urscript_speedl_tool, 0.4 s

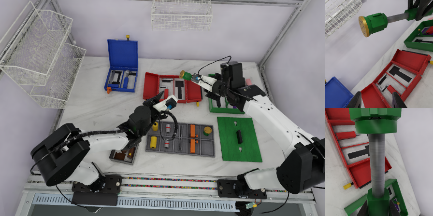R 206 634 498, -29 66 69, 35 -60 72, 22. L 26 646 439, 50 9 86, 66 61 -44, 37. Camera 853, 2 86 51, 100 -2 0

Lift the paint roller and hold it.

speedl(in_tool([-0.064, 0.009, 0.040, 0.07, -0.34, 0.61]), a=5) # right
rq_move(255) # right
speedl(in_tool([-0.099, 0.029, 0.092, 0.09, -0.53, -0.51]), a=5) # left
rq_move(158) # left
